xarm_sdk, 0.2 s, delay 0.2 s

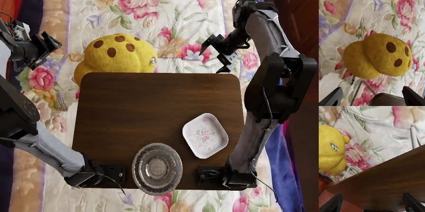R 420 -183 528, -6 37 -93, -66 -71 -24, 92. L 445 429 548, 51 -18 -84, 42 -80 42, 92. Camera 52 1 1187, 27 1 -96, 2 -100 -1
right.set_servo_cartesian([420.4, -183.0, 528.1, -165.3, 17.0, -38.3])
right.set_gripper_position(849)
left.set_servo_cartesian([445.0, 429.0, 547.8, 153.2, -19.8, 37.0])
left.set_gripper_position(850)

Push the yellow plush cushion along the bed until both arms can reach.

right.set_servo_cartesian([476.0, -178.9, 509.7, -162.3, 20.2, -50.0])
right.set_gripper_position(850)
left.set_servo_cartesian([481.4, 455.0, 507.8, 147.0, -17.9, 43.4])
